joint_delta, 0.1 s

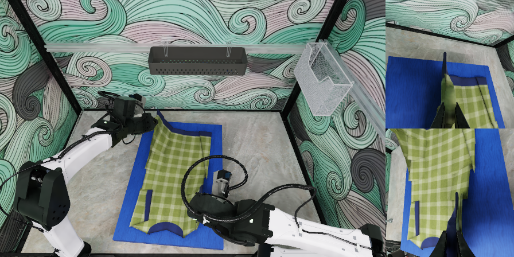R joints 73 58 55 -52 30 79, 152 -87 218, 62 32 -71, -10 -88 -47, 12. L joints -20 102 82 -18 12 -29, 470 95 222, 66 -47 -59, -16 -85 50, 12. Camera -117 -55 885, 64 0 -77, 0 -100 1

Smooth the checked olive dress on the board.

R525592553398537507488 L457528523443361574488
